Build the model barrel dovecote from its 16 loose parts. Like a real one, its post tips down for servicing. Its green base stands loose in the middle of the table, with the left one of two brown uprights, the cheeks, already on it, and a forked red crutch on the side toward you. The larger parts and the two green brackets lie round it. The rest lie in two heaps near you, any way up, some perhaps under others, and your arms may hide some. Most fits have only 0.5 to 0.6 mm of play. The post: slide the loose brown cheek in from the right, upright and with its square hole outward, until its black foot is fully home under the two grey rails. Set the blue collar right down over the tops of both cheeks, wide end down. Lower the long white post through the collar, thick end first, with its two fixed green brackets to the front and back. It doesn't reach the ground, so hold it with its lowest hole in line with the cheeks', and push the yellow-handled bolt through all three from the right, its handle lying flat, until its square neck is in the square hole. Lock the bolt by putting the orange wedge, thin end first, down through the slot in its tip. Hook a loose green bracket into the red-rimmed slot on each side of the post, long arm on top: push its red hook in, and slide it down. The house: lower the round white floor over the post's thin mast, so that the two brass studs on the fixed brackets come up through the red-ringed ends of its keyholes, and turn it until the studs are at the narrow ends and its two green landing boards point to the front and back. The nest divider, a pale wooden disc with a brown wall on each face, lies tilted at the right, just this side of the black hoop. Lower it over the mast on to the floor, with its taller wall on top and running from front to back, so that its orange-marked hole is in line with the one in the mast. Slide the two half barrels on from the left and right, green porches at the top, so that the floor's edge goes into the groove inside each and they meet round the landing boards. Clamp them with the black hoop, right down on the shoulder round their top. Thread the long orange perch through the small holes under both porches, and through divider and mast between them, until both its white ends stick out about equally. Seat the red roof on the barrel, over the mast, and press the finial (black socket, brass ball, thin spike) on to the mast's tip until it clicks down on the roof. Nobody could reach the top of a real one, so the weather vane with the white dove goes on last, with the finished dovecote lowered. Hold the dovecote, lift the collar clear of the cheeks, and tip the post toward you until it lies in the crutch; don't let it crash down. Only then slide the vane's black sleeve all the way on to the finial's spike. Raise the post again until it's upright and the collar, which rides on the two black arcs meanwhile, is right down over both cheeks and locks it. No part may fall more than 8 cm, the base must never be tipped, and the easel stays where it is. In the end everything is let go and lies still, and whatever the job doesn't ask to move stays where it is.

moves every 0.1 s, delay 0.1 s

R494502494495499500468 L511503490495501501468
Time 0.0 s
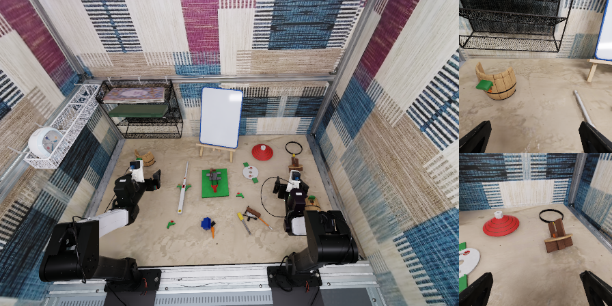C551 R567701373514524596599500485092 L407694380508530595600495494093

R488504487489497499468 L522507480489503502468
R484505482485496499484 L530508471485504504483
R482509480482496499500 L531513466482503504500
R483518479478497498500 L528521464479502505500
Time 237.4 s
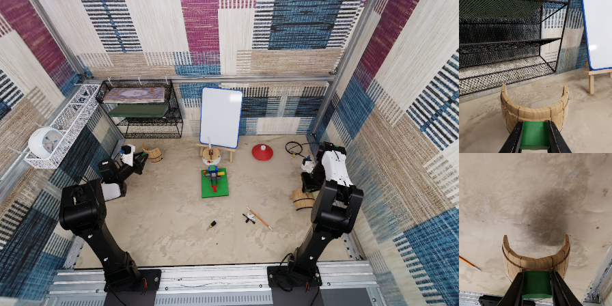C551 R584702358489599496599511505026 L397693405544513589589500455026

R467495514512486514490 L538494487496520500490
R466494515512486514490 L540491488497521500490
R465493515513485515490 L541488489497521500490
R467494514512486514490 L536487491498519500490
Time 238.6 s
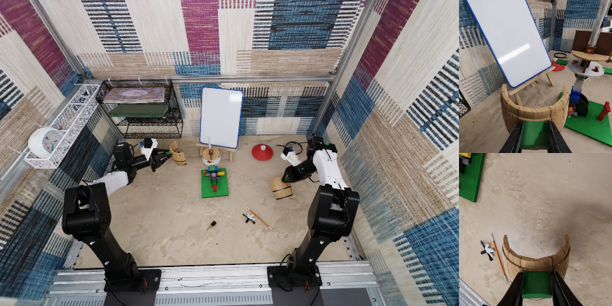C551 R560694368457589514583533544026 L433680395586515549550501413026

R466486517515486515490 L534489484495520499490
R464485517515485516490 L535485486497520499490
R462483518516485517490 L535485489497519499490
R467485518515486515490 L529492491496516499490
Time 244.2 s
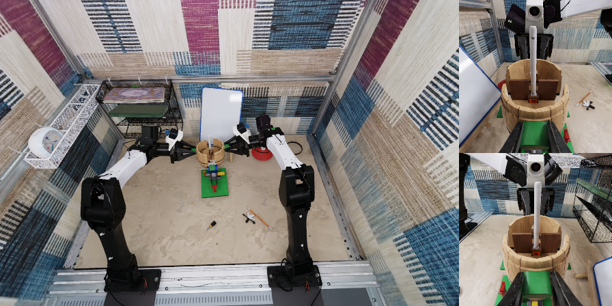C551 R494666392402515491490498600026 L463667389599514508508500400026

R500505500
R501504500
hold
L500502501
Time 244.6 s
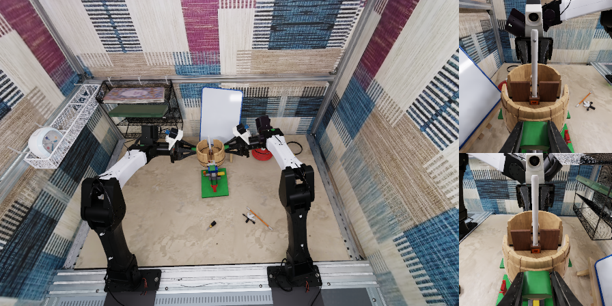C551 R494668392402515491491500600026 L463667389599514508508500400026

R500498500
R500498500 L500502501
R500497500 L500502501
R500497499
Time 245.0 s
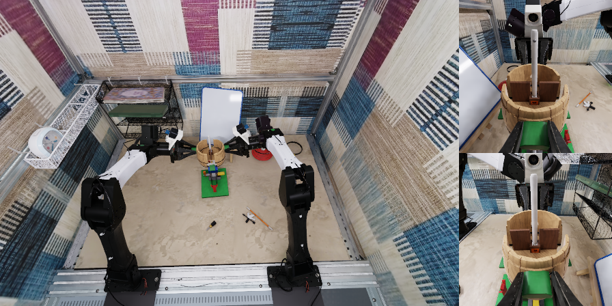C551 R494668392402516491491500600026 L463667389599514508508500400026

R500498499
R500498499
R500498499
R500498499
R499498499 L501501500
R497499499 L503501500
R495500499 L504501500
R494500500 L504501501
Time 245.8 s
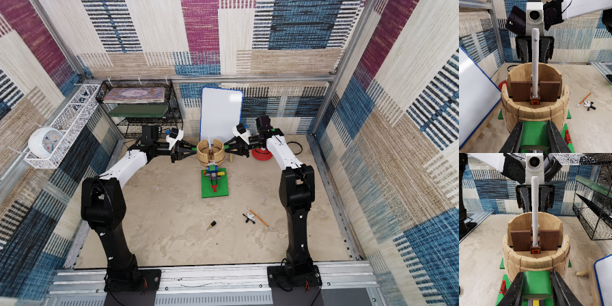C551 R494667391402516492491500600026 L464667389599515508508500400026

R494500500 L504502501
R495500501 L503503501
R496500501 L502502500
R497500501 L501502500
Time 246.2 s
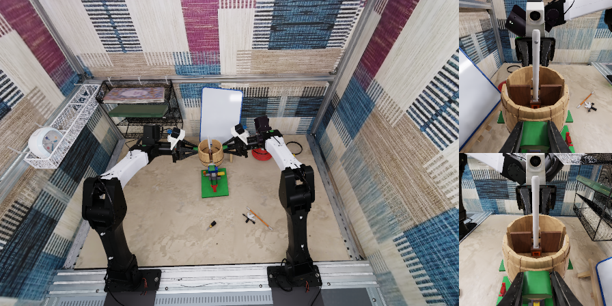C551 R492667391402516491491500600026 L465667389599515508508500400026

R498500500
R498500500 L500502499
R498500500 L500502499
R498500500 L500502498
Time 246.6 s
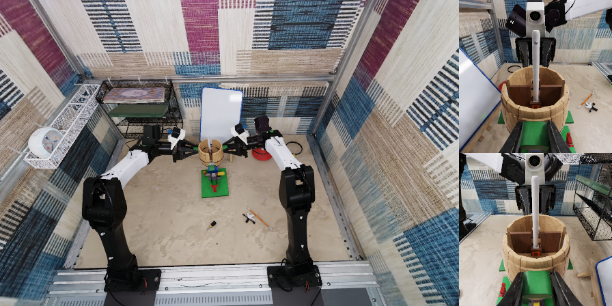C551 R492667391402516492492500600026 L465667390599515508508501400026

R498500500 L500502499
R498500500 L500502499
R498500500 L500502499
R498500500 L500502499
L500502499
L500502499
L500501498
L500501499
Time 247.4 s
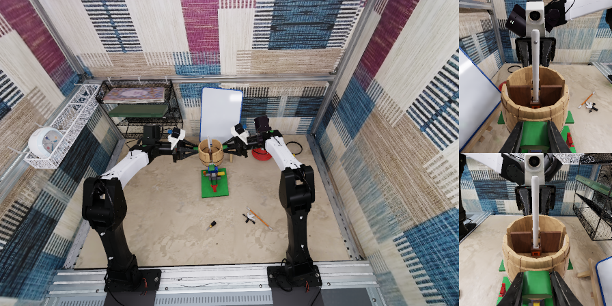C551 R492667391402516492492500600026 L465667390599515508508501400026

R498499500 L500502499
R498498500 L500501499
R498498500
R498497500
R498497500
R498497500
R498497500
R498497500
R498497500
R498497500
R498497500
R499497500
R499497500
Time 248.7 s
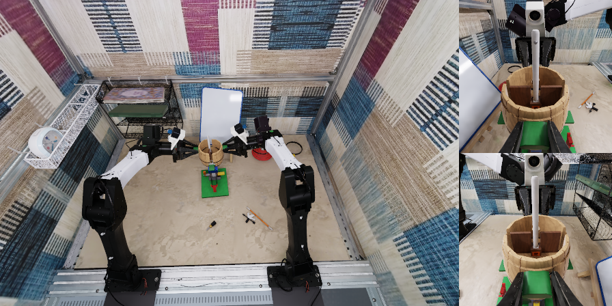C551 R492667391402516492492501600026 L465667390599514508508501400026

R499497500
R499497500
R499497500
R499498500
R499498500
R501498500
R503498500
R505499500
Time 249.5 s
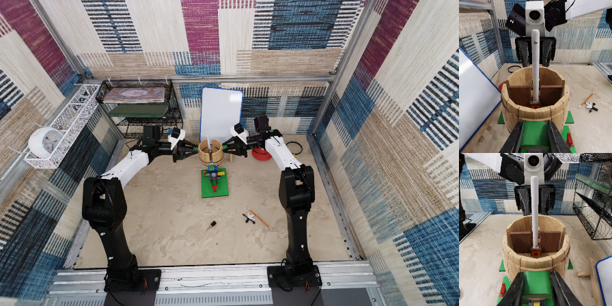C551 R492667391402517492492501600026 L465667390599515508508501400026

R506499501
R506499501
R506500501
R505501502500499503490
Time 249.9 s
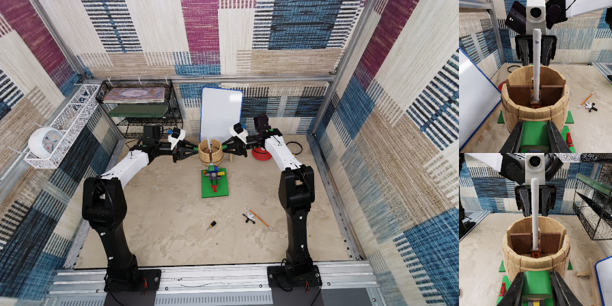C551 R492666391402518492492499600026 L465667389599515508508500400026

R507503502498500503490
R508504502497500503490
R508504502497500503490
R507503501498500503490
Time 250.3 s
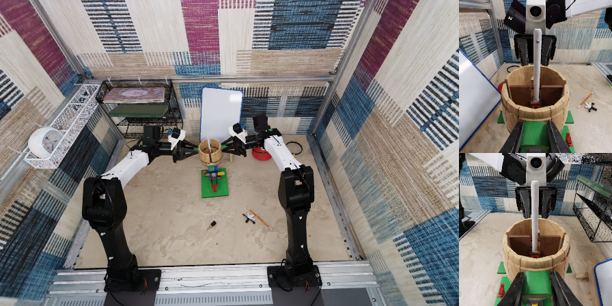C551 R491666391402518492491497600026 L465667389599514508508501400026

R504503500497499502490
R504502500
R502502500
R501502500
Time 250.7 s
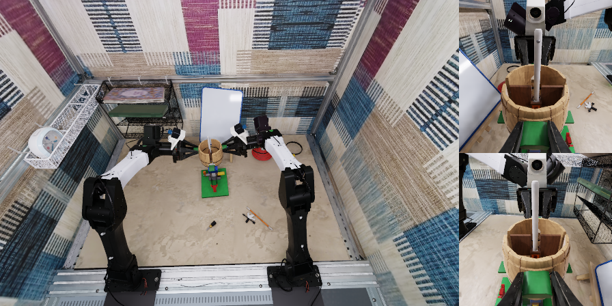C551 R492666391402515491490498600026 L465667389599514507507501400026

R501502500
R501502500
hold
hold
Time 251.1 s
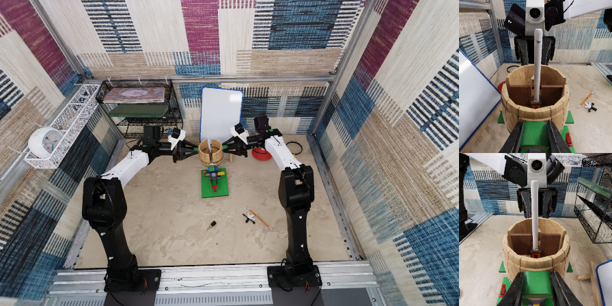C551 R492666391402515490490499600026 L465667389599514507508500400026

R500502501
R500502501
R499502501
R500502501
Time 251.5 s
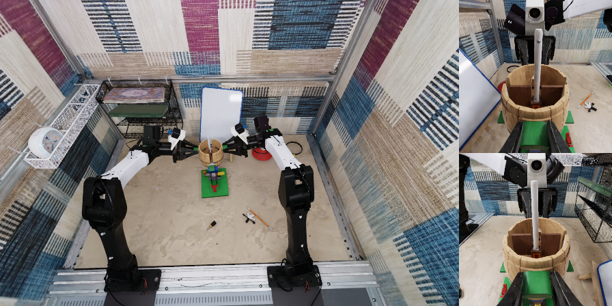C551 R492666391402515490490500600026 L465667389599514508508500400026

hold
R498502501 L501500500
R496502501 L502500500
R495502501 L503500500
R494502501 L504500500
R494502501 L504500500
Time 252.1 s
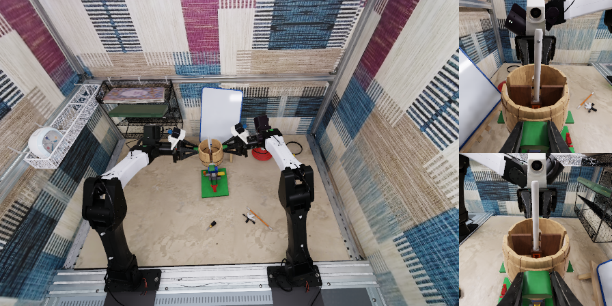C551 R492666391402515490490500600026 L465667390599514508508500400026

R493502501 L505500499
R492502499 L506500499
R491501498 L506500500
R491501498 L506500499
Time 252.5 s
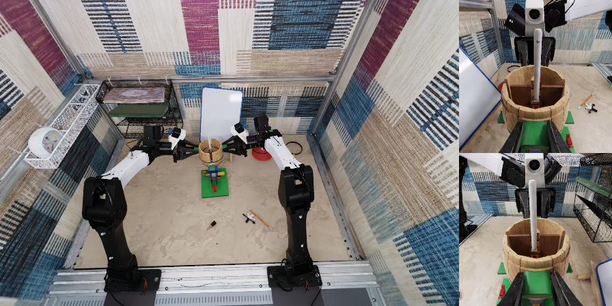C551 R492667392401514491491501600026 L466667390599514508509499400026

R492501498 L506500499
R493501497 L506500498
R493501497 L506500498
R493500497503501499490 L506500498
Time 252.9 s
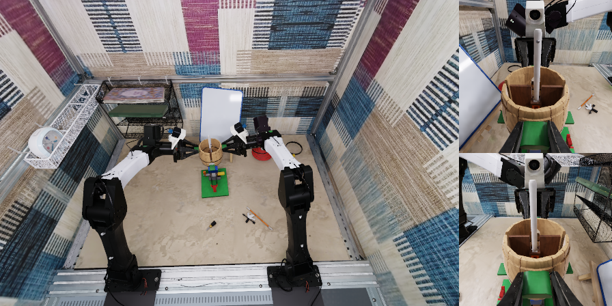C551 R491667392401514491491502600026 L466667390599515509509499400026

R493501497503501499490 L506500498
R493500497503501498490 L505500498
R493500498 L505500498
R493501498 L505500498
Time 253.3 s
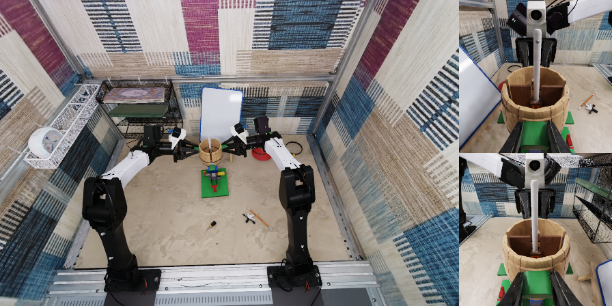C551 R491667392401513491491500600026 L466667390599514509509499400026

R495501499 L503500499
R497501500
R497501500
R498501500
R498501500
R498501500
R498501499
R498500499
R498500499
R498500499
R498500499
R499501500500500500490 L500499501
R501501501 L499498502501500500490
R501501501500500500521 L499498502501500500521
R501501501500500500521 L499498502501500500521
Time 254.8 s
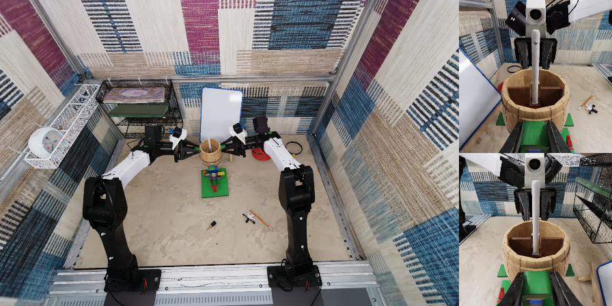C551 R490667392401514492492500600026 L467667390599515508509499400026

R501501502500501500519 L499498502501500500518
R504500502 L495497504
R505500501 L495497504
R505500501 L496497504
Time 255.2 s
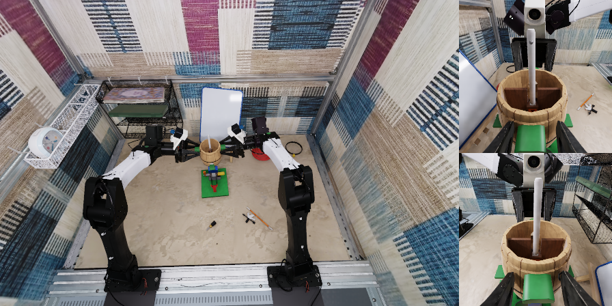C551 R489667392402516492492498600046 L468667389599515508508499400045

R507499501 L494497503
R509499501 L492496503
R513498501 L488496502
R517498502 L485495502
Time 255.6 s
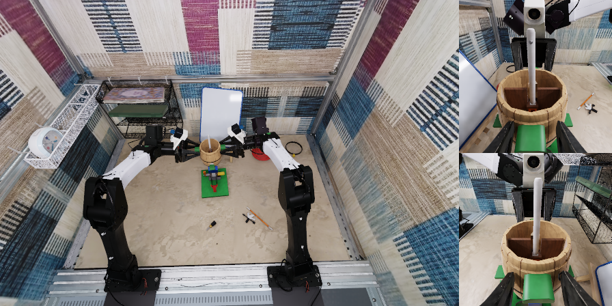C551 R489667392402516492492498600046 L468667389598515508508499400045

R523496503 L481494501
R525494504 L477492501
R527498505498500502500 L476491500
R526504504496500502500 L477490499
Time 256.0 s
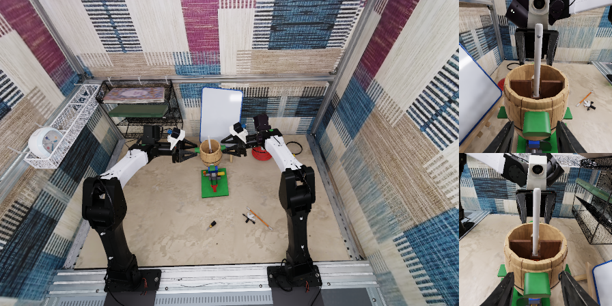C551 R492664391402517493492496600046 L464668389598516508509499400045

R529511505493501501500 L478490498
R534513507493502500500 L478491497
R538520514493508497482 L483493497
R540527518492513494482 L488494498
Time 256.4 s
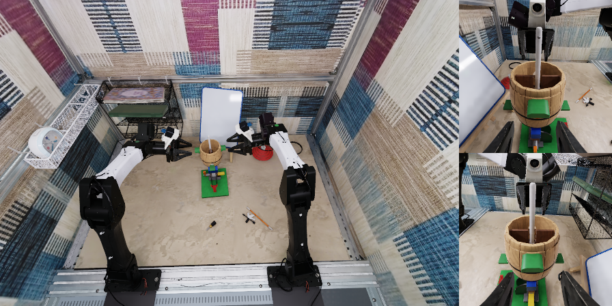C551 R499665394402518494493496600042 L458666389598517509509500400045

R535530517492514493490 L493495498500500497500
R535522521496517492500 L494494499500500497500
R537513524499520492500 L494494500501500497500
R534506521500518493500 L494493500501500497500
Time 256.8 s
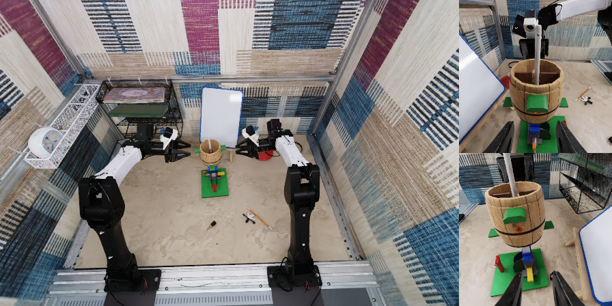C551 R508677397404526504506506600028 L458667389598517508509499400045

R538505525501521494500 L494494500
R542509526500524495500 L496495500
R535507520499520496500 L498496499
R538503520500522498500 L500497498
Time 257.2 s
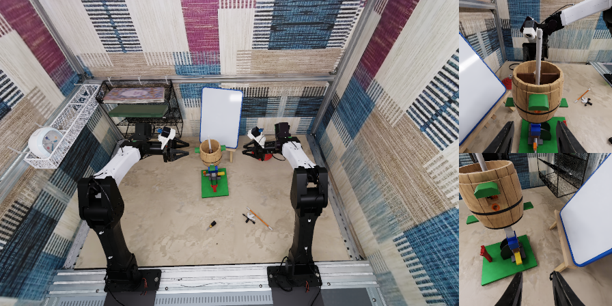C551 R516682401408534521525507597028 L456666389599514508509499400045

R541500518502523500500 L500497498
R547503513501527501500 L500497499
R551501516502529502500 L500496499
R552500519503531502500 L500495499
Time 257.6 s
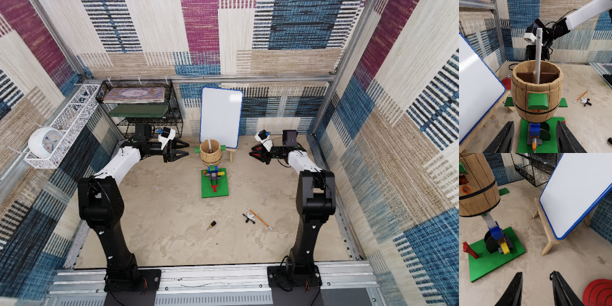C551 R526687402416537539545509589028 L456666389599514508509498400045

R552500521503531501500 L500496499
R552502523503531501500 L500496499
R553504524503531500500
R554507524502531499500
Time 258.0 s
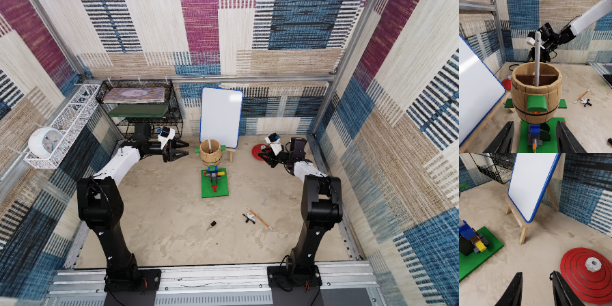C551 R538692405430538560568511573028 L456665389599514508509499400045

R554509525501531498500
R543503521502524498500
R543508521501523498500
R545516521499524497500
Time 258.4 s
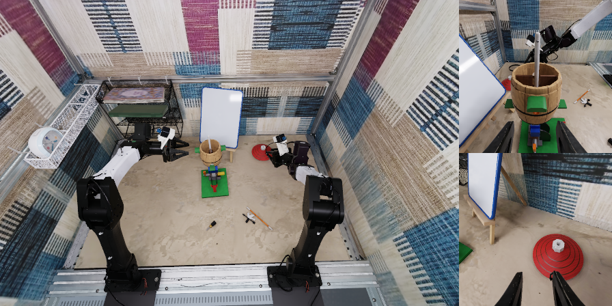C551 R549696410448540575584509553028 L456665389599514508509499400045

R541518517498521498500
R545527516497523498500
R548531515496524498500
R544527512497521498500
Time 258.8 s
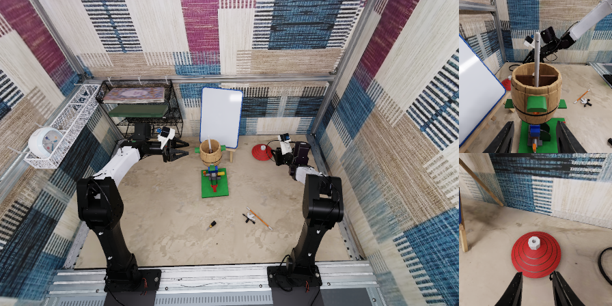C551 R557699415463542583593507537028 L456665389599514508509499400045

R548528510497523497500
R551527510498525497500
R546524508499522497500
R547525506498522498500
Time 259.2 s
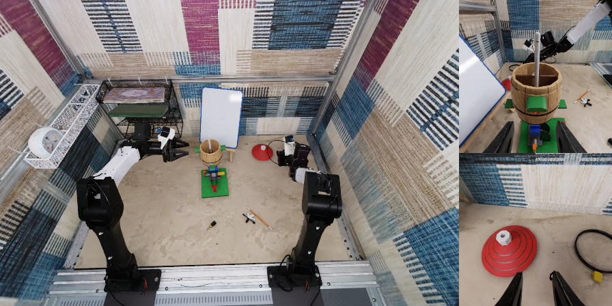C551 R566706417481546587598505519028 L456665389599514508509499400045

R546523504499522498500
R546521503499522498500
R539517502500517498500
R535516500500515498500
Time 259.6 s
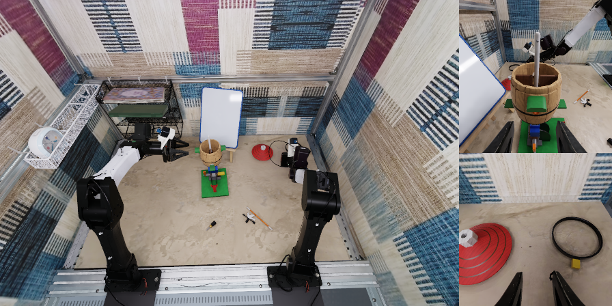C551 R575711418497548587600503502028 L456665389599514508509499400045

R532514499500514498500
R531515499500513499500
R529515498500512499500
R528515498500511499500
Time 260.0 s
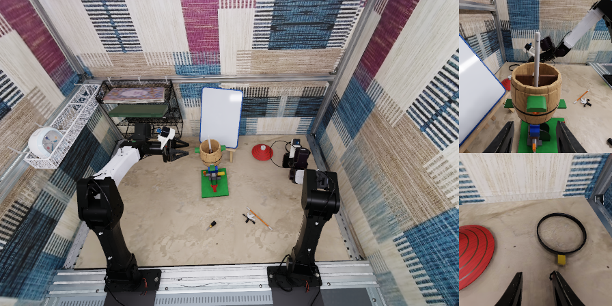C551 R580713418506549587600501492028 L456665389599514508509499400045

R526514498500510499500
R526514498500510499500
R526514498500510500500
R524513498500508500500
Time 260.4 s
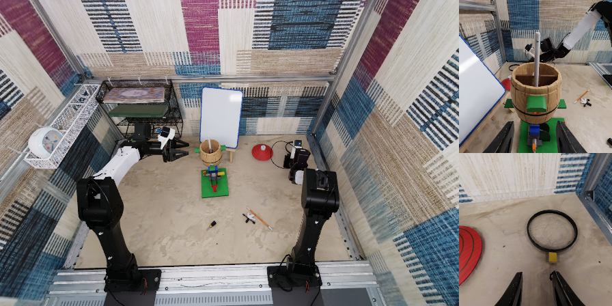C551 R583715418512549586599500486028 L456665389599514508509499400045

R521511498500507500500
R518509498500506500500
R517508498500505500500
R516508499500504500500
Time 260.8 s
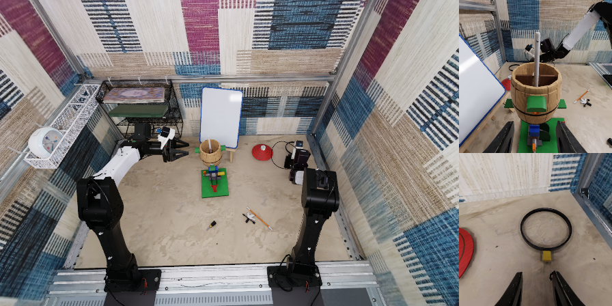C551 R584716418515549586598500483028 L456665389599514508509499400045

R515508499500504500500
R513507499500503500500
R508504499
R503500501
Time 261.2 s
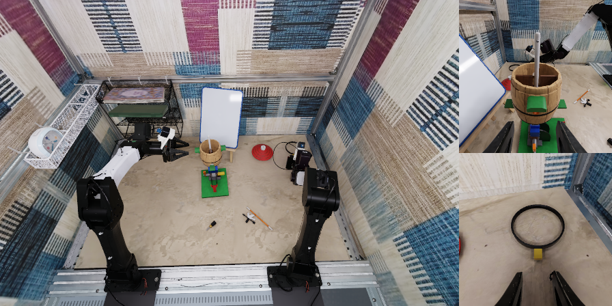C551 R588718417518550585598500480028 L456665389599514508509499400045

hold
hold
hold
hold
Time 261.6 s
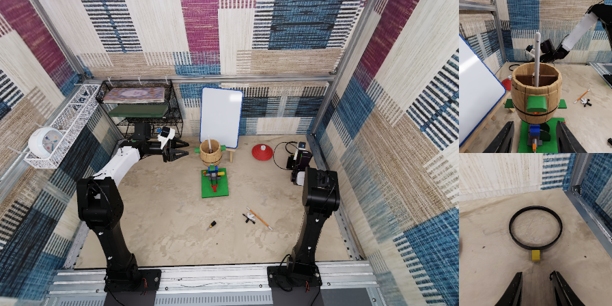C551 R588718417518549585598500479028 L456665389599514508509499400045

R500506507
R500511514
R501512518
R502507518
R503501517
